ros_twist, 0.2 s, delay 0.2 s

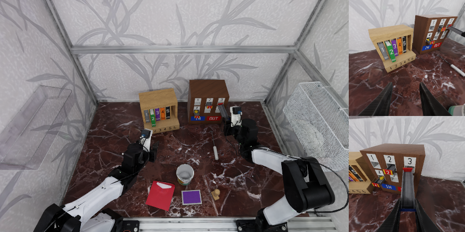R 458 -212 174, 94 22 -26, 23 -97 -1, 28. L 328 159 167, 88 -32 -35, -33 -94 0, 51. Camera -119 59 889, 64 0 -77, -1 -100 0

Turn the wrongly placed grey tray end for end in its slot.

right_twist: {linear: {x: 0.006, y: 0.000, z: 0.004}, angular: {x: 0.00, y: 0.00, z: 0.00}}
right_gripper: {position: 0.000}
left_twist: {linear: {x: 0.000, y: 0.000, z: 0.000}, angular: {x: 0.00, y: 0.00, z: 0.00}}
left_gripper: {position: 0.052}
